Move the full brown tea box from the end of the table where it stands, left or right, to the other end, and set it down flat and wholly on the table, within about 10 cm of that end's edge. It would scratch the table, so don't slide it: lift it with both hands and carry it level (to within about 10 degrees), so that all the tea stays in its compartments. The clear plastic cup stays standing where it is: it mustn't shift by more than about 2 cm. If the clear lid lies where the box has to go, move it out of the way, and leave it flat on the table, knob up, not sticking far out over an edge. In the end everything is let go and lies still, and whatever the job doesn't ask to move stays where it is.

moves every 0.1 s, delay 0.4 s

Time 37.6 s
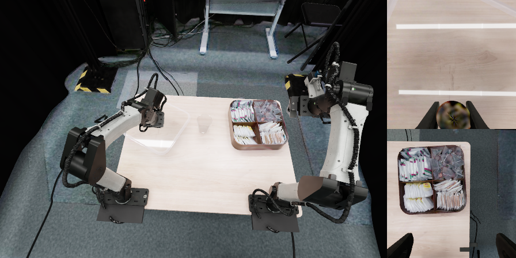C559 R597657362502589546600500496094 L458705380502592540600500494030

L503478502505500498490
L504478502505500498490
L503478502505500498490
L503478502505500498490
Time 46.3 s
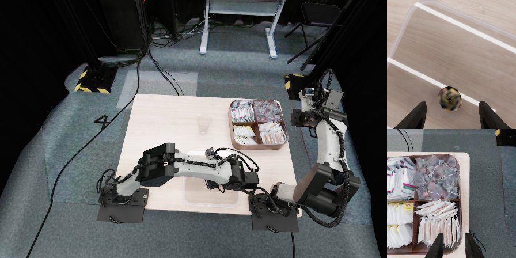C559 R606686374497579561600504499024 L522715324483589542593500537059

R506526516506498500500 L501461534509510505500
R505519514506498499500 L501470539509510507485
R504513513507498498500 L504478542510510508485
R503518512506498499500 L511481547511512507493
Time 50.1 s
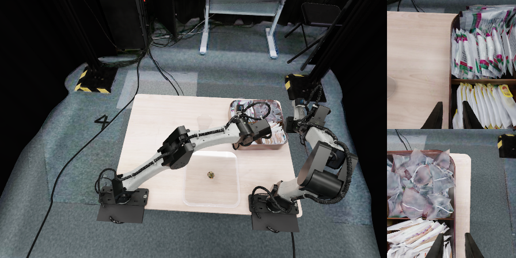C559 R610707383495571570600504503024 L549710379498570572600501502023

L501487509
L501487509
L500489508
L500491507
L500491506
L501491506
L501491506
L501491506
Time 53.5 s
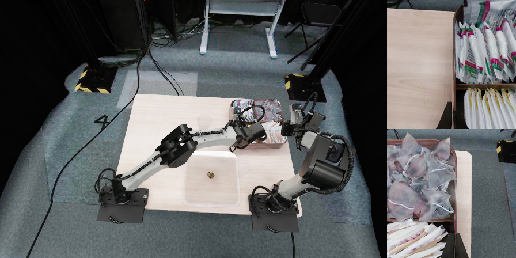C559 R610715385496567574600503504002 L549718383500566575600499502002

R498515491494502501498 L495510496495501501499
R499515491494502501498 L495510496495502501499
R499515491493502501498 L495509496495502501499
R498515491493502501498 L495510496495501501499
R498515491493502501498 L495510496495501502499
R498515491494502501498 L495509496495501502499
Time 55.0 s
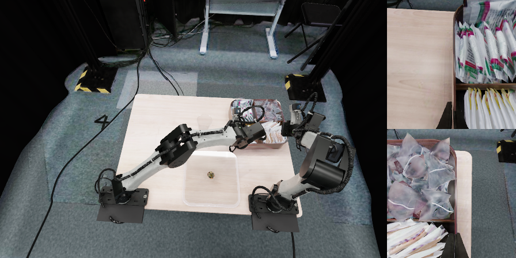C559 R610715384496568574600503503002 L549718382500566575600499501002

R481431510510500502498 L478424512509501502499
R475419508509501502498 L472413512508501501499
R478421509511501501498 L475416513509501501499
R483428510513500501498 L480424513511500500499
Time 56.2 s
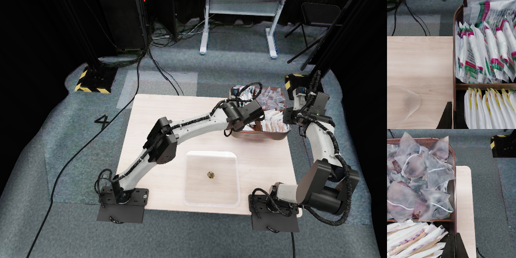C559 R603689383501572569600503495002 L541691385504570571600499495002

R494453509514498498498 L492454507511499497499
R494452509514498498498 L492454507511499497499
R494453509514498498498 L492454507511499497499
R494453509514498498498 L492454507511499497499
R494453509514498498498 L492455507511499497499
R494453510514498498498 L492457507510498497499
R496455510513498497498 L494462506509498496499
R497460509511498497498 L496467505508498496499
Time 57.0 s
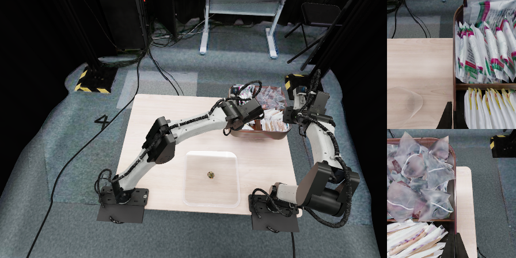C559 R603688382502572569600503494002 L541690385505570572600500494002

R499465508510498497498 L497472504506498496499
R499467508510498497498 L497474504506498496499
R499468508510498497498 L497474504506498496499
R499468508510498497498 L497474504506498496499
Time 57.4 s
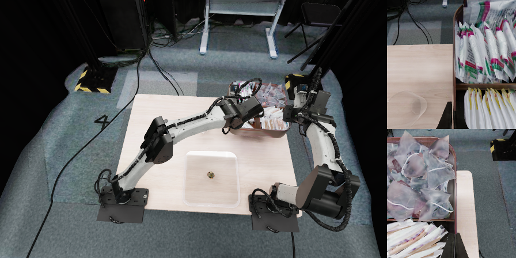C559 R601684383501570571600504494002 L540686386504567574600501493002

R499468508510498497498 L497474503506498496499
R499468508510498497498 L497474504506498496499
R490465508510499497498 L488472504506498496499
R481465508509499497498 L479471505505498496499
R468470507508499498498 L466474504504499497499
R461476507506500498498 L459479505502500497499
R466481505505501498498 L465485505501500497499
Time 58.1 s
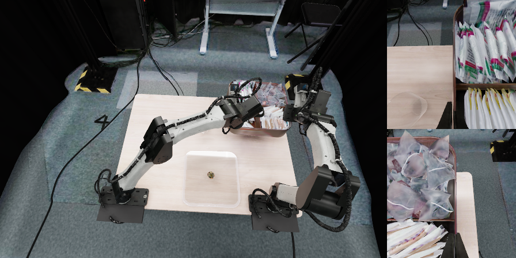C559 R601683383501569572600504495002 L540685386504566575600501493002

R467484504504502497498 L466489505501501496499
R468486502504502496498 L467493504501502495499
R464488500504503496498 L463495503500502495499
R477488500504503496498 L476494504500502496499
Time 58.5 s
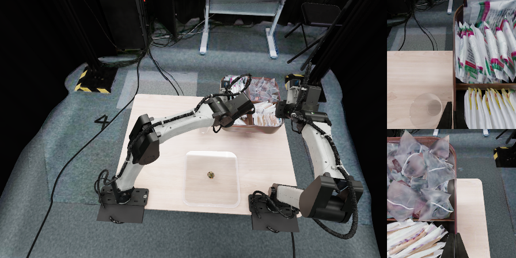C559 R590678384499567574600505497002 L528679386502564577600502496002

R478488501504503496498 L477494505500503496499
R476489501503503495498 L475497505500503494499
R466491501503502495498 L465499504499502494499
R475492503503502496498 L474497504499501495499
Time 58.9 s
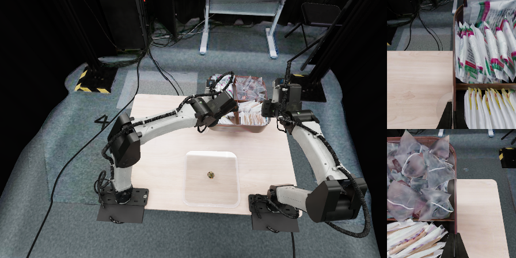C559 R576677384498567574600505498002 L514678386501563577600502496002

R475494505503503496498 L474498506499501496499
R473496504502503494498 L472502506499502495499
R464497504502503494498 L463504505499501495499
R475496504502503495498 L474501505499501495499
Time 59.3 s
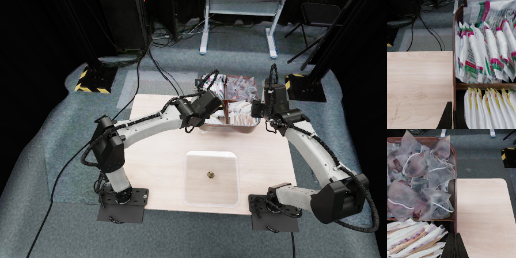C559 R565675383498566575600506498002 L504676385503563578600502495002

R477495504502503495498 L477500505499502495499
R476496502502504494498 L476502506499502494499
R467498502502504493498 L466504505499502494499
R476498502502503494498 L476502504499502495499
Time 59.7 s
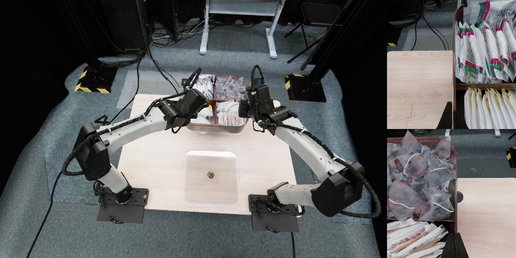C559 R553675383497566575600507498002 L491676385502563577600502495002

R478497502503504494498 L478501505500502495499
R478496501503504493498 L477502506499503494499
R468498501502504493498 L468503505499503494499
R478498502502504493498 L477502505499502494499
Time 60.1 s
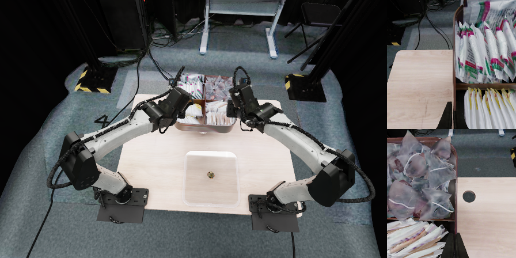C559 R541676383497566575600507499002 L480676385502564577600502495002

R480497501503505493498 L479502506500503494499
R480498499503505492498 L479503506500504493499
R471499500502505492498 L471504506500504493499
R480498501503505493498 L480502506500503494499
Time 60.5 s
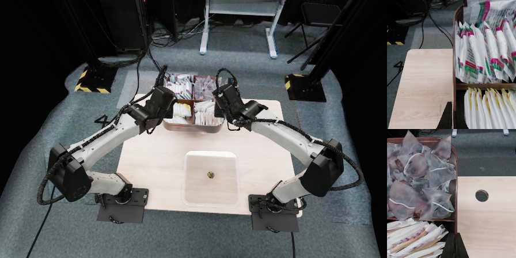C559 R529676383496566575600507499002 L468676385502564577600503496002

R482497500503506492498 L481500507500504494499
R481497499503507492498 L481501508500504494499
R471498500504506492498 L471502507501504493499
R481500500504506492498 L481501507501504494499
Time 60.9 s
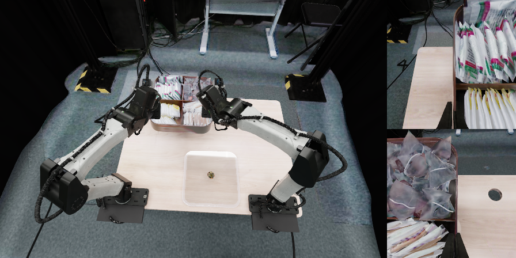C559 R518676383495567574600507500002 L456677385502565576600502496002

R483505499504506492498 L483507507501504494499
R483508499505507492498 L483511509502505493499
R476512500505507492498 L476515509502505493499
R479522501506506492498 L480523510503505493499
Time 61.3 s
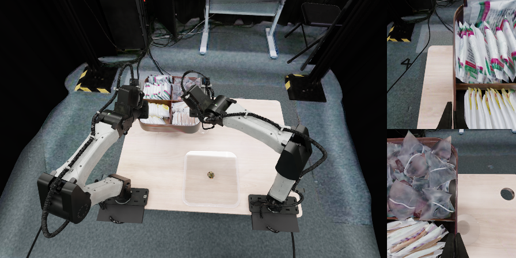C559 R506676383495568573600507500002 L445677384501566575600502496002

R489528502507507492498 L489529512504505493499
R497532502508507492498 L497534514505505493499
R502536504509507493498 L502533515506505494499
R505539505509506494498 L505533516507505495499
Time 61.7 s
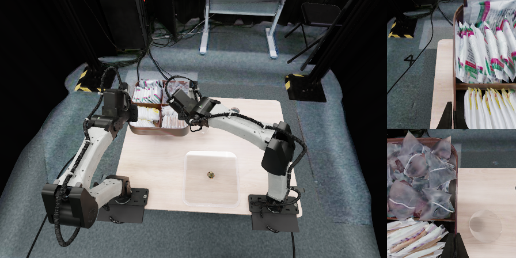C559 R495681382495570571600507500002 L434682383501568573600502497002

R508542507509506495498 L508534518507504495499
R509532508509506495498 L508524519507504495499
R509533508509506495498 L508523518506504496499
R509531508509506495498 L508521517506504495499
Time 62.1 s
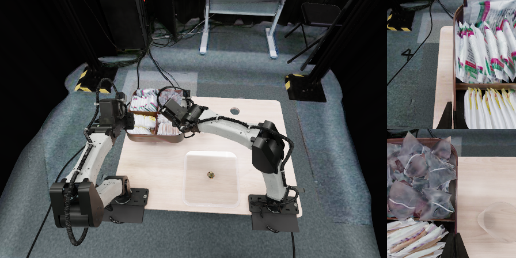C559 R491693380497572569600505499002 L430695381503570571600499497002

R509534507509505494498 L508523516506503495499
R510532507508505494498 L508522514505503495499
R510525506508504494498 L508515514506503494499
R510521506508504494498 L508511514506502494499
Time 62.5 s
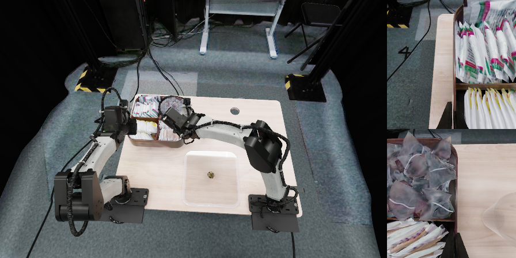C559 R491705380498573569600505498002 L430706381503570571600500495002

R510518506508504494498 L508508513505502494499
R510518506507504494498 L508508512505502494499
R510519504506504494498 L508509510504502494499
R510521502505504493498 L508511508503502494499
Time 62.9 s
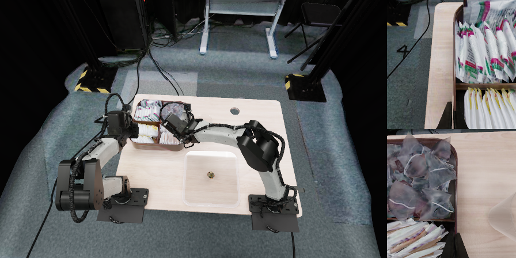C559 R491713380498572569600506497002 L430714382503571571600501495002

R510523501504503494498 L508513506502502494499
R510525500503503494498 L508514505501502494499
R510525498502503494498 L508514504500502494499
R510524497501503494498 L508513502499502494499
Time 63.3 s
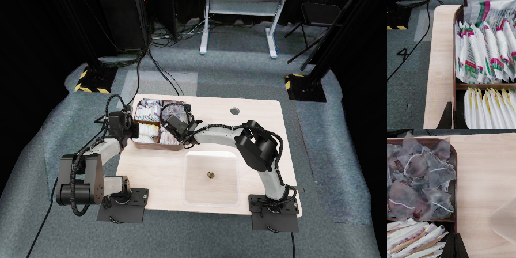C559 R492714381498570571600506497002 L430716384504568573600501494002

R510523496501502494498 L508512501498502494499
R510523496500502494498 L508512500498502494499
R510523496500502494498 L508512500498502494499
R510523496500502494498 L508512500498502494499
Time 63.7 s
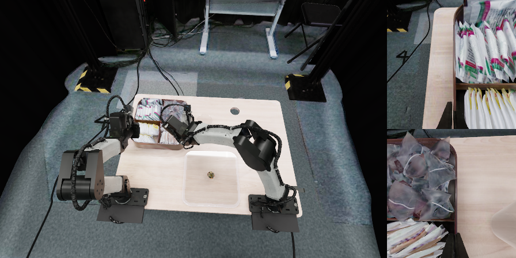C559 R492715382499568573600505496002 L430717385504567574600501494002

R510523496500502494498 L508512500498502494499
R510523496500502494498 L508512500498502494499
R510523496500502494498 L508512500498502494499
R510523496500502494498 L508512500498502494499
R509522495500502494498 L507511499498501495499
R509522494499502494498 L506508498498501496499
R508522493498501494498 L505507496498501496499
R508522493498501494498 L505508496497501496499
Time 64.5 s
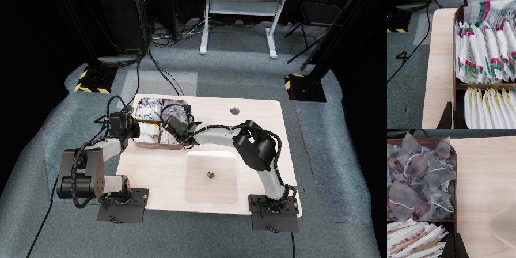C559 R492715383500568574600505496002 L430717385505566575600500494002

R515516495499502492514 L506508493496502495514
R521510497500504490510 L506508491494502494511
R522499497500504489515 L505497491494502494516
R524488496499503489507 L504486491494502494507
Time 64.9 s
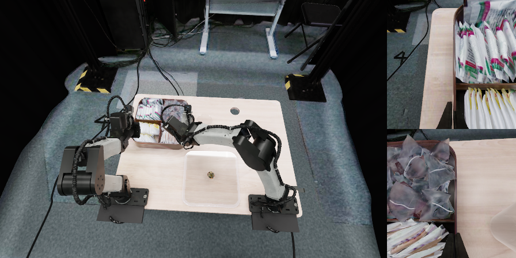C559 R492715383500567575600505495002 L431718386505566575600499494002

R523466494499503489507 L505464490495503494506
R521443493499503490500 L507443491496503495500
R518423487501503492514 L508437483495504495515
R518417480501503493513 L509444472492504495514
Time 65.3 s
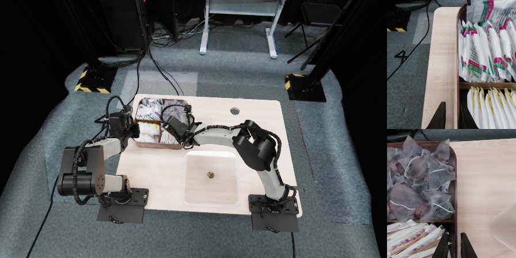C559 R492715383500566575600505495017 L430718385505567574600499495018

R522433470500503491540 L508464461488504495540
R524453465498503488540 L508478456486504495540
R527478472497504486540 L508494464487504495540
R528490483498505487524 L509503473488504495524
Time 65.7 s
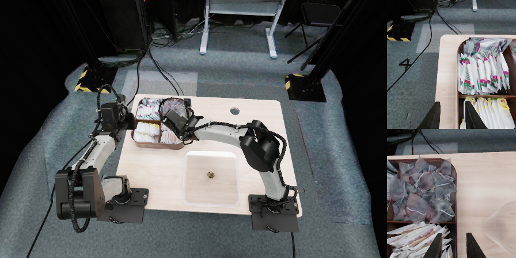C559 R492701383500566575600506495030 L429697387505561579600499495031

R528494491499505488512 L510507482490504496512
R526493495500505490500 L509504487493503496500
R524492496501504491500 L509500490495503496500
R522491497502504492500 L509498492496503496500
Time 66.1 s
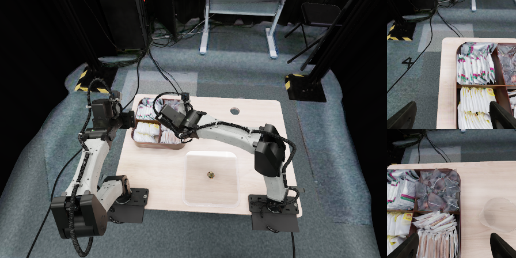C559 R490687376499567575600506497086 L428687379505564577600498495087

R522491497502504492500 L509498492496503496500
R522491497502504492500 L509497492496503496500
R522491497502504492500 L509497492497503496500
R522491497502504492500 L509497493497503496500
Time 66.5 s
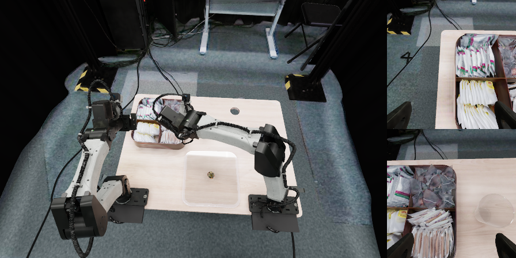C559 R491688375501568574600504496093 L428689377505567574600497495093

R521491497502504492500 L509497493497503496500
R520492497501503492500 L509497493497503496500
R516494497500502493500 L509497493497503496500
R513496497499502494500 L509497493497503496500
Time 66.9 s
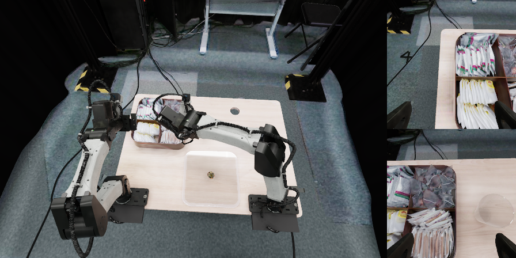C559 R492688375501567574600503495093 L428689377505567574600497495093

R512497497499502495500 L509497493497503496500
R511496497500501495500 L508496494497503496500
R510496498500501495500 L506497495498502497500
R510496498500501495500 L504499496
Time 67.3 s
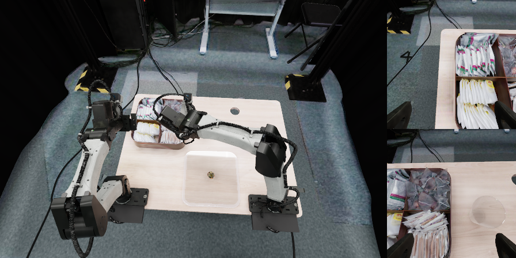C559 R494687375504566575600501494093 L428689377506568573600497495093

R510496498500501496500 L503501496
R510497497499501496500 L503500497
R510497497499501496500 L502500498
R510497497499501496500 L502500498
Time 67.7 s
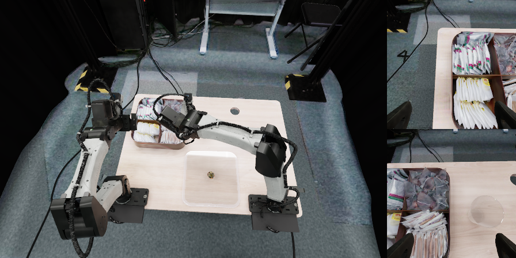C559 R494687375505566575600500493093 L430688376508569572600495493093

R510497498499501496500 L502500498
R510497497499501496500 L502500498
R509496498500501496500 L502500498
R508496498500501496500 L502500498
R508496499500501497500 L502500498
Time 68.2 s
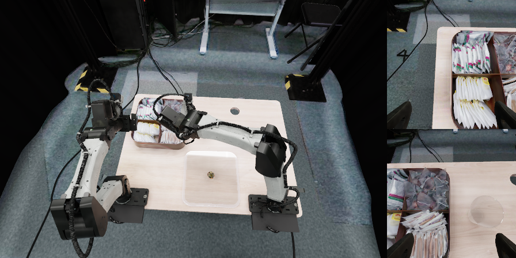C559 R494686375505566575600500493093 L430688376508569572600495493093

R507496498500501497500 L502500498
R507496499 L502500498
R507496499 L502500499
R507496499
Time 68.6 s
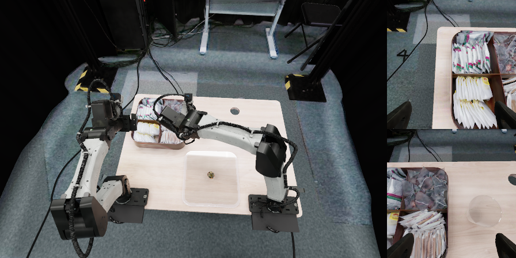C559 R495687374506566575600499493093 L430688376508569572600495493093

R507496499
R507496499
R505496499
R504497499
R502498500
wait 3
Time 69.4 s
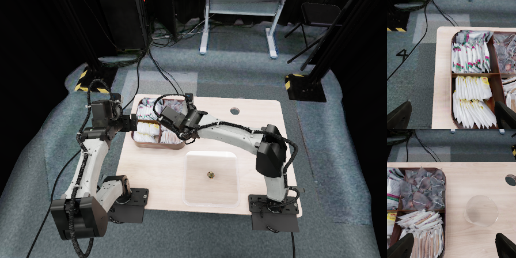C559 R496686374507566575600497492093 L430688376509569572600495493093

hold
hold
hold
hold
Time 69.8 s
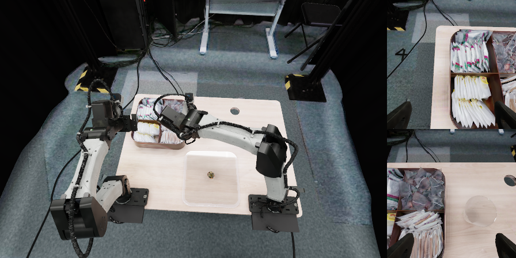C559 R496686374508566575600497492093 L430688375509569571600494493093

done
